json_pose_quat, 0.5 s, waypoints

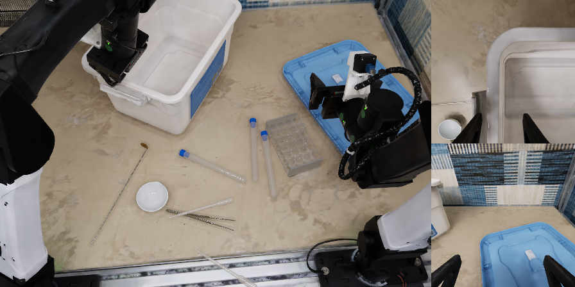R 368 -305 126, 99 4 -12, 3 -100 -3, 94. L 375 143 184, 20 24 -95, 86 -52 5, 46. Camera -119 -1 714, 51 -5 -86, -9 -100 0
{"right": {"position": [0.368, -0.305, 0.126], "rotation": [0.023, -0.749, -0.002, -0.662], "gripper": 0.094}, "left": {"position": [0.375, 0.143, 0.184], "rotation": [0.058, -0.858, -0.489, -0.149], "gripper": 0.046}}

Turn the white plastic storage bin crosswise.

{"left": {"position": [0.370, 0.146, 0.170], "rotation": [0.075, -0.857, -0.492, -0.133]}}
